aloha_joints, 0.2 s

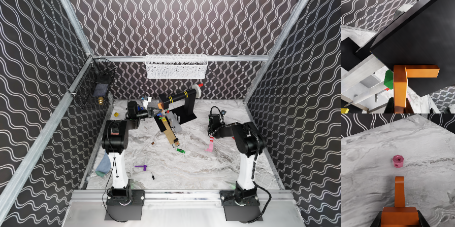R joints 13 120 59 21 40 28, 491 -298 38, 72 -48 -50, -56 -83 0, 35. L joints -1 122 70 40 69 -42, 487 137 171, 33 -94 -8, -55 -26 80, 10. Camera -125 62 900, 63 0 -78, 0 -100 0
[-0.021, 2.124, 1.227, 0.699, 1.210, -0.740, 0.11, 0.232, 2.100, 1.035, 0.364, 0.692, 0.494, 0.37]

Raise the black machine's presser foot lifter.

[-0.023, 2.105, 1.213, 0.754, 1.230, -1.080, 0.00, 0.275, 2.177, 1.202, -0.007, 0.937, 0.827, 0.00]
